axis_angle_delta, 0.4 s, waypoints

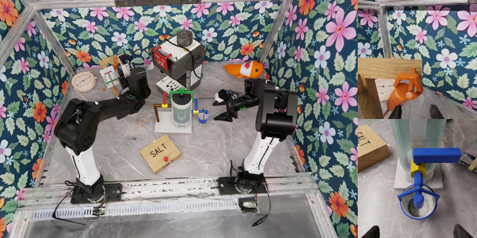R 314 -225 117, 7 84 -53, 100 -8 -1, 73. L 476 188 260, 82 57 0, 57 -82 0, 29. Camera -188 -35 875, 53 -2 -85, -5 -100 -1

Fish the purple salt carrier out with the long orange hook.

right gripper: 7.4
left position: 0.0 0.2 0.0; rotation: -0.24 0.21 0.95 0.6; gripper: 3.0
